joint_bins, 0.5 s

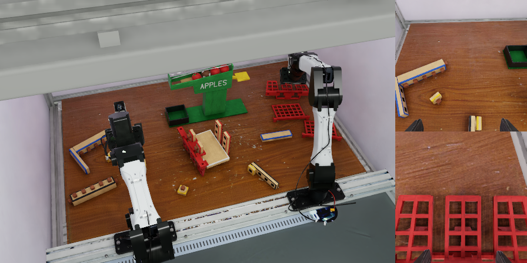R joints -11 126 102 -36 2 2, 528 -435 81, 48 -16 -86, -27 -96 3, 61. L joints 3 39 47 -38 5 2, 260 307 253, 86 -3 -51, -3 -100 2, 65. Camera -598 311 1164, 65 -19 -74, -27 -96 1

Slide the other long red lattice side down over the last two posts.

126 143 142 128 127 127 174 128 128 128 128 128 128 186
